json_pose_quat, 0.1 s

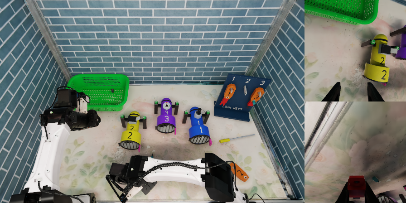R 114 73 73, 21 -10 -97, 73 68 8, 23. L 317 297 227, 49 -19 -85, 9 -96 27, 40. Camera -106 45 886, 63 0 -78, -1 -100 0
{"right": {"position": [0.114, 0.073, 0.073], "rotation": [0.116, 0.403, 0.908, -0.005], "gripper": 0.023}, "left": {"position": [0.317, 0.297, 0.227], "rotation": [0.121, 0.958, 0.080, 0.247], "gripper": 0.040}}

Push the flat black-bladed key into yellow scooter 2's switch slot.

{"right": {"position": [0.148, 0.072, 0.089], "rotation": [0.124, 0.494, 0.859, 0.059], "gripper": 0.000}, "left": {"position": [0.322, 0.286, 0.224], "rotation": [0.121, 0.959, 0.158, 0.203]}}
